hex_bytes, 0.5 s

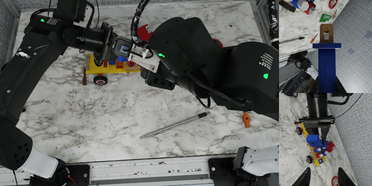R 14 405 261, -46 61 65, 33 -56 76, 43. L -35 519 347, 87 49 6, 35 -70 62, 22. Camera 790, -1 93 38, 100 1 0

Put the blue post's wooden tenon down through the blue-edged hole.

8038098027F580380882870C8678B58457136F6FFF
